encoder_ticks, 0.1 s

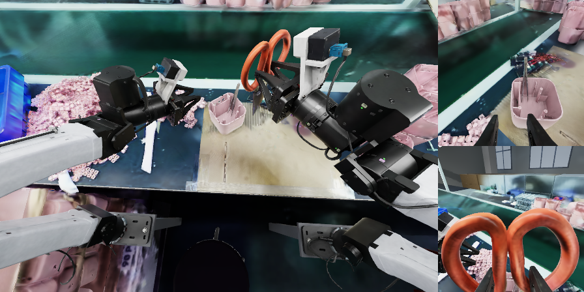R joints 36 65 37 24 -3 1, 316 -70 290, 77 63 -6, 63 -77 -3, 37. L joints -19 82 36 22 28 13, 351 102 164, 61 -71 -35, -77 -64 -3, 32. Camera 48 3 565, 36 5 -93, 5 -100 -3
2456,2789,2474,2321,2009,2062,37,1827,2978,2454,2304,2367,2197,32

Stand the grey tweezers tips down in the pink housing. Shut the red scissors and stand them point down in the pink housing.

2510,2930,2561,2399,2087,2044,0,1883,2908,2464,2039,2409,2303,32
